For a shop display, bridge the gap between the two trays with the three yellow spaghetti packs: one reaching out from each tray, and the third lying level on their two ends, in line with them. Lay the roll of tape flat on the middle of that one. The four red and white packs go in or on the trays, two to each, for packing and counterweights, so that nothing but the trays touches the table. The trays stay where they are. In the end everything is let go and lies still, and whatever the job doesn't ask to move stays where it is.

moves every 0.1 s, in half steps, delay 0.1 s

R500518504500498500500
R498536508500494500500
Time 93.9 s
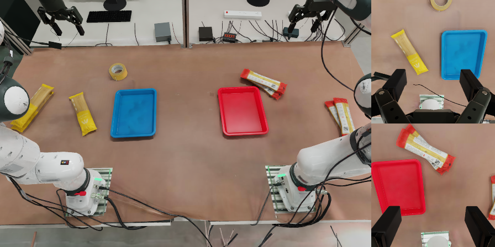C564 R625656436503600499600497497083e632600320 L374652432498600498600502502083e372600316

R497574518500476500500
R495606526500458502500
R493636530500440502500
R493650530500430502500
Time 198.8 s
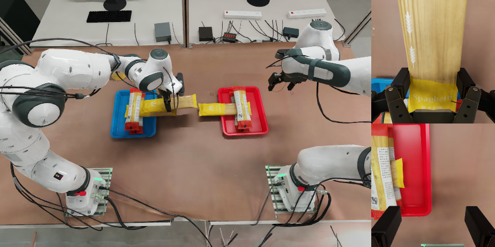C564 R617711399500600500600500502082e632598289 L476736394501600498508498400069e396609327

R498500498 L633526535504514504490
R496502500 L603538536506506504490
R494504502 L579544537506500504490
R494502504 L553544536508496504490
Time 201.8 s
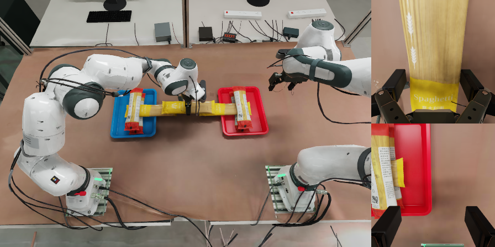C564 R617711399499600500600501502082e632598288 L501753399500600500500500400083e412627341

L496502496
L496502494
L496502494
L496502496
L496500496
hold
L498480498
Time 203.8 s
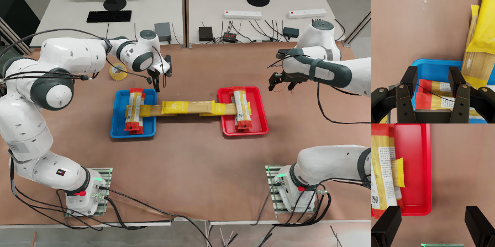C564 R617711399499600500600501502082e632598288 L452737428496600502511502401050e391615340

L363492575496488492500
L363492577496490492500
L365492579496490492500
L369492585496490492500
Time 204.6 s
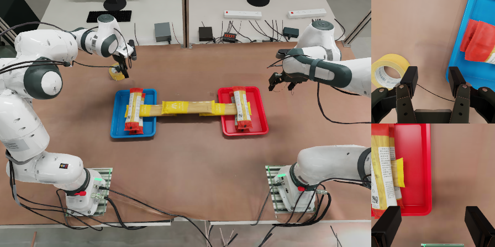C564 R617711399499600500600501502082e632598288 L404735453495600503525504403050e378616345

L417536575492498490500
L435548565492500490500
L460556550492502492500
L476560541494502492500
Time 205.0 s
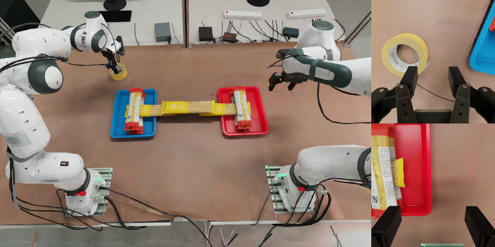C564 R617711399499600500600501502082e632598288 L387739462496600502527503404050e373621352

L493558530494502492500
L499552526496502492500
L505544524498504492500
L505540522500504492500
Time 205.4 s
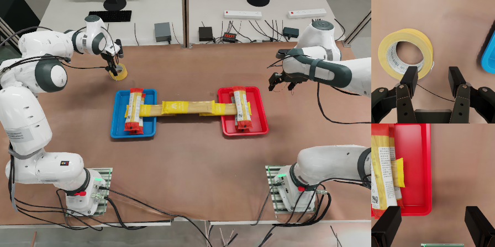C564 R617711399499600500600501502082e632598288 L384747465496600500528501404050e372627357

L507534520500504492500
L505530518500502492500
L505524516498502494500
L505522516498502494500
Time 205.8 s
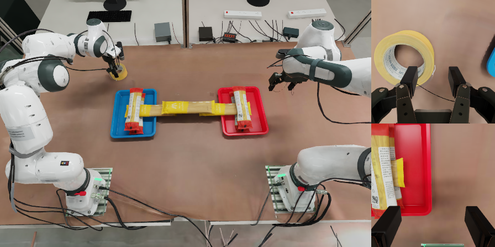C564 R617711399499600500600501502082e632598288 L383752465497600500527501404050e372629358

L507516516500502494500
L507512516500502494500
L507508516500502494500
L507506514500502494500
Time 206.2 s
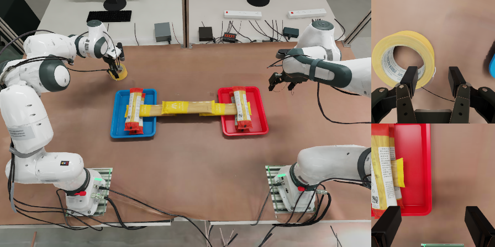C564 R617711399499600500600501502082e632598288 L383754465497600500527501404050e372630359

L507504514500502494500
L505504514500502494500
L506504512498502494500
L506506510
L504504504
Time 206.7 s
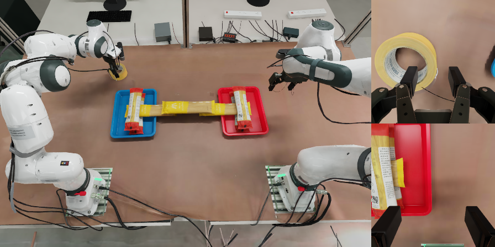C564 R617711399499600500600501502082e632598288 L384754467498600500526501404050e372631360

hold
L502498494
L500496494
L500494494
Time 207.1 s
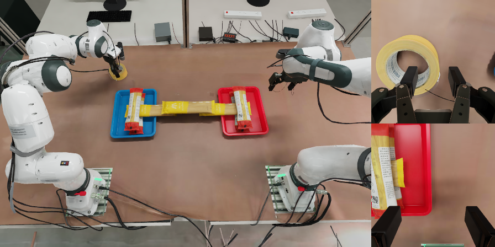C564 R617711399499600500600501502082e632598288 L384755468500600500526500404050e372633361

L500496496
L500496496
L502498496
L502498496
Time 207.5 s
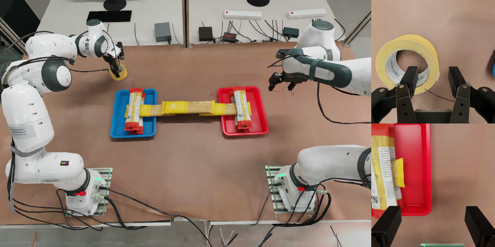C564 R617711399499600500600501502082e632598288 L384755468500600499526499404050e372633361

L502498496
L502498496
L502498496
L502498496
L502498496
L500498496
L500498496
L498498496
L498498496
L498498496
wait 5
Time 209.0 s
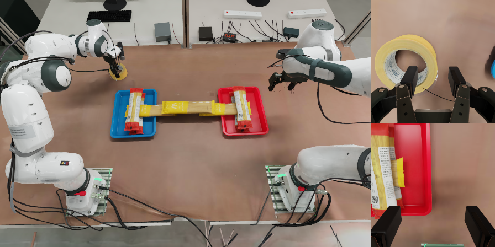C564 R617711399499600500600501502082e632598288 L384754467500600499526499403050e372632360

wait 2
L500514502
L500526500
L500534502
L500540506
L500540512
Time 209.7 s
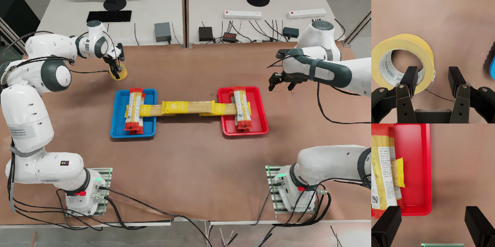C564 R617711399499600500600501502082e632598288 L384756465499600498526498404050e372632361

L499536516
L499534516
L499532518
L499532518
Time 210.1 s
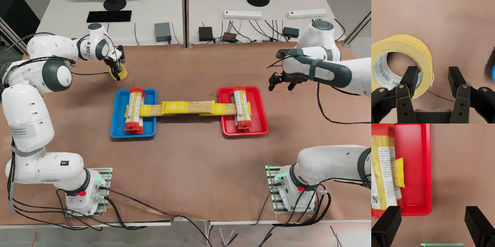C564 R617711399499600500600501502082e632598288 L384759465500600497526498404050e371633361

L499534518
L499530518
L497524518
L497518520
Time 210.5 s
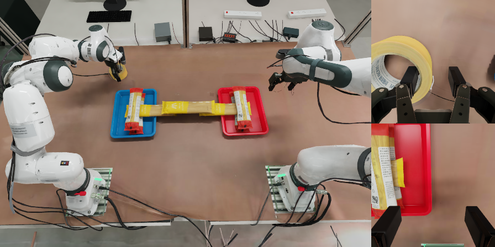C564 R617711399499600500600501502082e632598288 L385762465500600497526497404050e371634362

L497514520
L497514520
L497514520
L497514518
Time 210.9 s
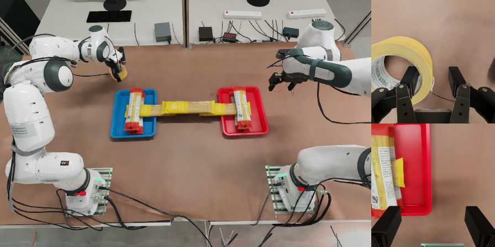C564 R617711399499600500600501502082e632598288 L385762465500600498526498404050e371635362

L497512514
L498506512
L498502508
L498498506
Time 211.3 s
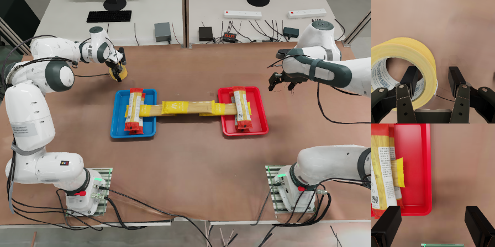C564 R617711399499600500600501502082e632598288 L384764467501600499527499404050e371636363

L498496502
hold
L500498496
L500500496
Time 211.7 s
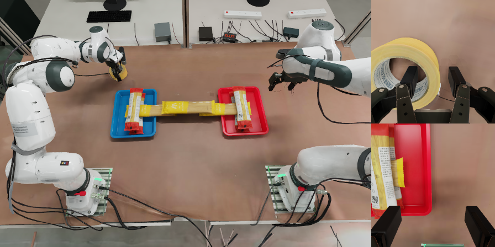C564 R617711399499600500600501502082e632598288 L384764468500600500526500403050e371637363

L500500494
L500500494
L498500494
L498500496
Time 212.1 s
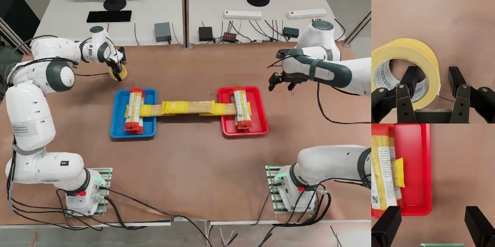C564 R617711399499600500600501502082e632598288 L384764468500600500526500403050e371637363

L498498496
L498498496
L500498496
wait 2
L500498498500500500460
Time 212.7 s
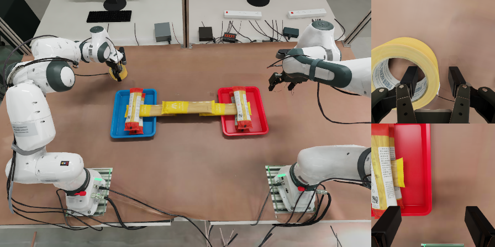C564 R617711399499600500600501502082e632598288 L384764467499600499526499404050e372637363

L500498498500500500460
L500498498500500500460
L500498498500500500468
L500498498500500500478
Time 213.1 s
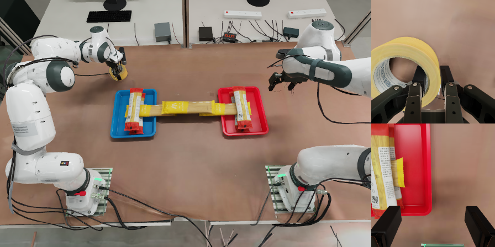C564 R617711399499600500600501502082e632598288 L384764467499600499526499404022e372637363

L500498498500500500478
L500498498500500500478
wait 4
L500480498
L500460498
L506414496
L510374494
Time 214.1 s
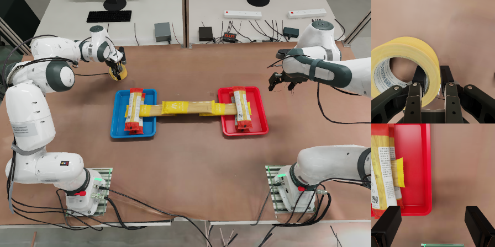C564 R617711399499600500600501502082e632598288 L384762467499600499527499404022e372635363

L531340481
L551322468
L588348441
L617380421
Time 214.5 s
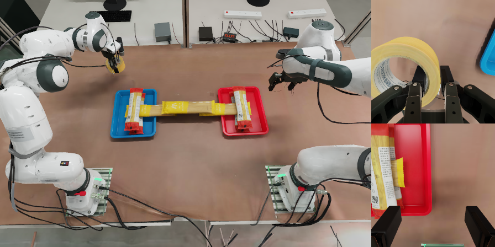C564 R617711399499600500600501502082e632598288 L387741466498600499526500404022e373626356

L642432402
L654470392
L657492388
L656500394502500494490
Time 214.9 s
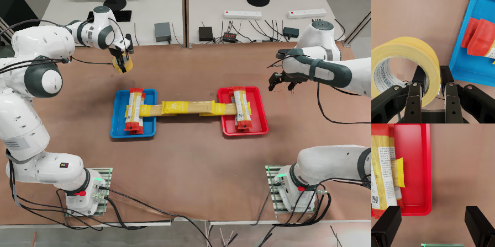C564 R617711399499600500600501502082e632598288 L407730452497600498526499403022e378616345

L654498402504500494490
L652494404504500492490
L652490408504498494490
L652488408504498494490
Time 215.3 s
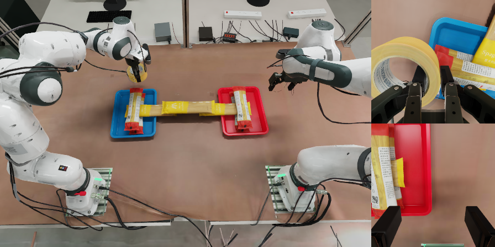C564 R617711399499600500600501502082e632598288 L431731435497600497526498403022e384612339

L654486410506498494490
L656488410506500494490
L656488412506500494490
L654488414504500494490
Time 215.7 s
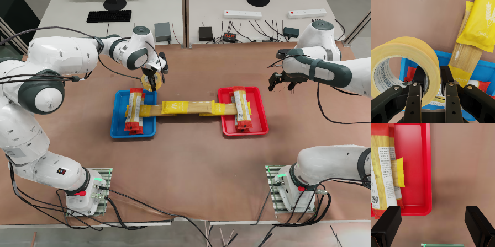C564 R617711399499600500600501502082e632598288 L454731419497600497526498404022e390610334

L653490416504500494490
L655490418504500494490
L651492426504500496490
L649494434504500494490
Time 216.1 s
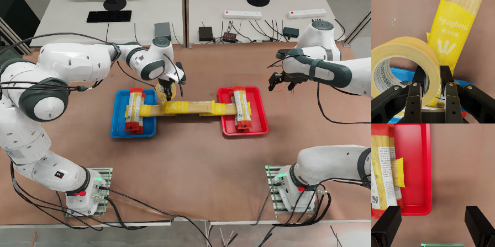C564 R617711399499600500600501502082e632598288 L475730402497600498527499404022e396610330

L636502449
L624508461
L605516474
L591520482
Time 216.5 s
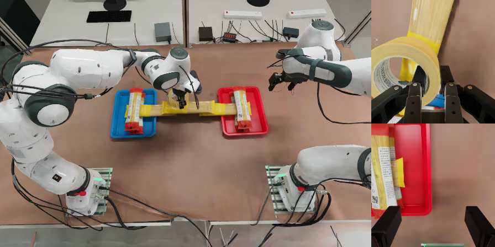C564 R617711399499600500600501502082e632598288 L492730390498600500526501404022e402612329

L574526491
L562530496
L550530506
L540530512
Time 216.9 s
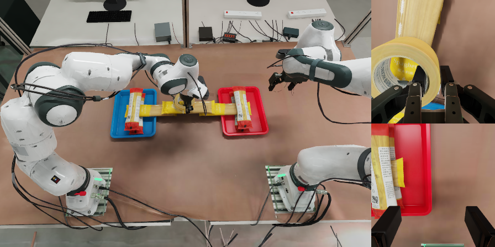C564 R617711399499600500600501502082e632598288 L499734386497600500526501404022e406615331

L535528517
L533524519
L533520519500500494490
L531516519500500494490
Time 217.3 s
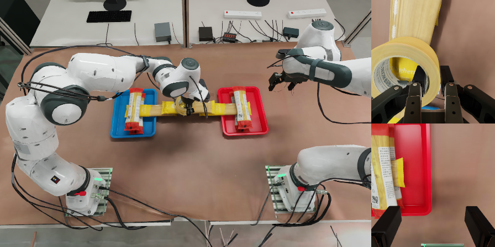C564 R617711399499600500600501502082e632598288 L500739385497600499526500404022e408617333

L531510519502500494490
L531504519502500494490
L531500519502500494490
L531500519502500494490
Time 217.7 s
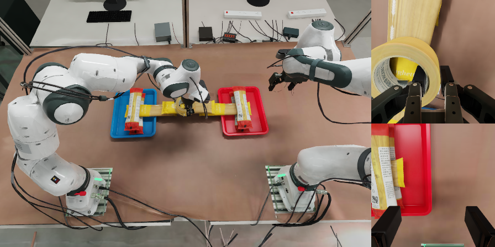C564 R617711399499600500600501502082e632598288 L500741385496600499526500403022e408618334

L531500519502500494490
L531500517502500494490
L527502515500500494490
L520502511
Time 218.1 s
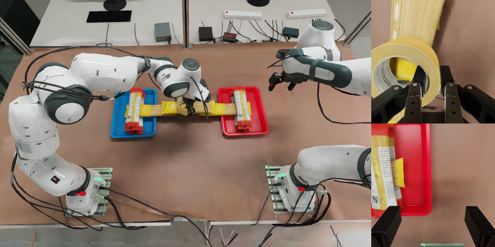C564 R617711399499600500600501502082e632598288 L502740387498600500526500403022e409619334

L510502506
L504500502
hold
L496498498
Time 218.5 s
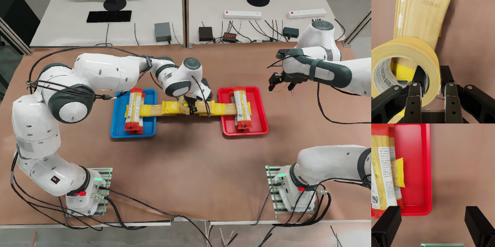C564 R617711399499600500600501502082e632598288 L504741388499600500526500404022e409620336

L496498496
L496498496500500500530
L496498496500500500530
L496498496500500500530
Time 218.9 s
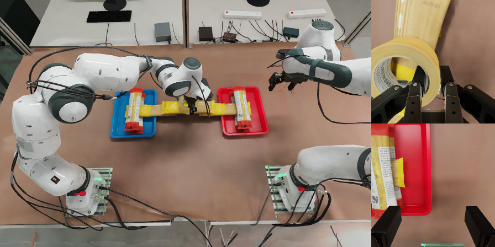C564 R617711399499600500600501502082e632598288 L504741388499600500526500404027e410620336

L496498496500500500520
L496498496500500500508
L496500496
L496500496
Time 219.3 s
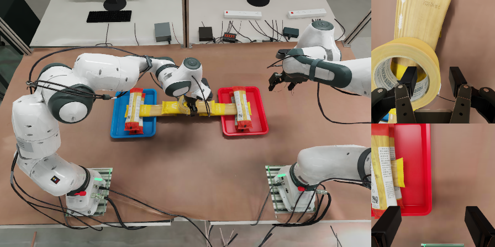C564 R617711399499600500600501502082e632598288 L504741388500600500526500404052e409620335

L494500496
L494500496
L494500496
L496500496
hold
L498482500
L500464500
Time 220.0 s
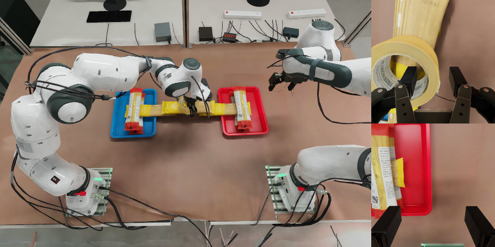C564 R617711399499600500600501502082e632598288 L504740388499600500526500403052e409619335

L498420500
L492382498
L462352496496500502531
L434338497494500502531
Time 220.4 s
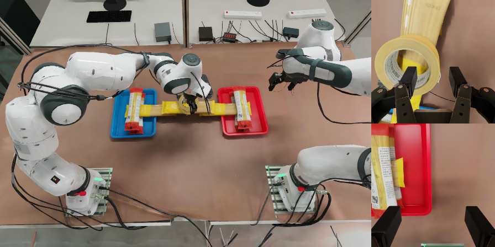C564 R617711399499600500600501502082e632598288 L503731388500600502526502404053e406616331

L404356500494500500529
L384382499494500500516
L380418493494500500500
L386444487494502500500
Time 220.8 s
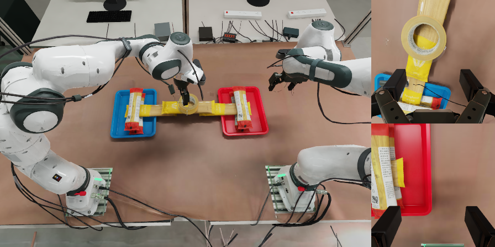C564 R617711399499600500600501502082e632598288 L492709391499600503527503404082e397607322

L405462484494502500500
L419470485494502500500
L435474485494500500500
L444478488494500500500
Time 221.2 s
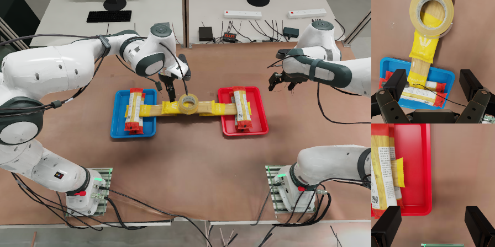C564 R617711399499600500600501502082e632598288 L477702390499600503527503404082e390601313

L454480490492502498500
L462482492492502498500
L468484493492502498500
L474484493494502498500
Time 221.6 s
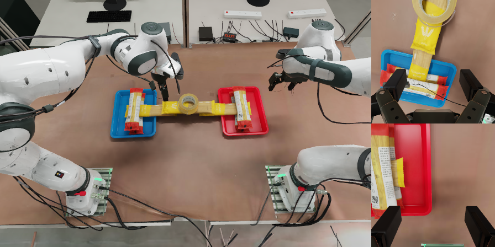C564 R617711399499600500600501502082e632598288 L470700390498600503527503404082e387600308

L478486491494502498500
L482486491494502498500
L488488492494500498500
L492490492492500498500
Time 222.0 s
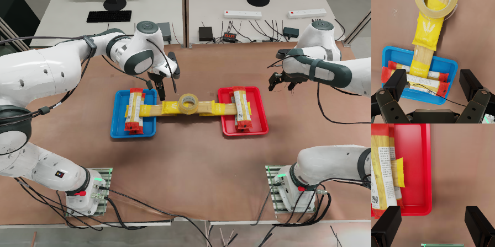C564 R617711399499600500600501502082e632598288 L467699390498600503527503404082e386599306

L496492492492500496500
L498494492492502496500
L500494494494502496500
L500492494494502498500
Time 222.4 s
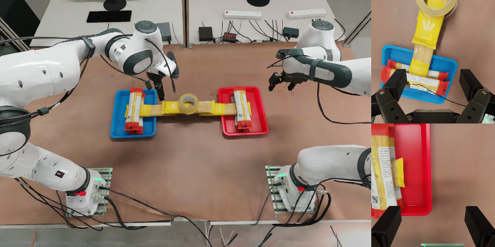C564 R617711399499600500600501502082e632598288 L466699390498600502527503404082e385599305

L500492496
L500494498
L502494500
L504496502
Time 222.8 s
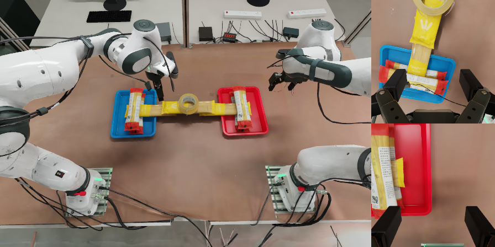C564 R617711399499600500600501502082e632598288 L466698389499600500526500404082e385599305

L504498502
L504498502
L504500502
L504502502
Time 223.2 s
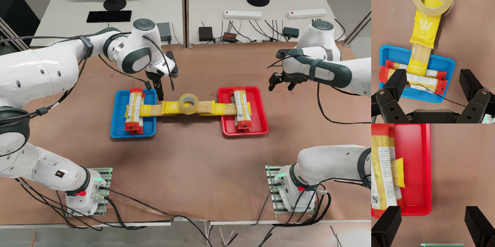C564 R617711399499600500600501502082e632598288 L466698389499600500526500403082e385599305

L504502502
L504504502
L504504502
L504504502
L504504502
L504504502
L502502502
L502502500
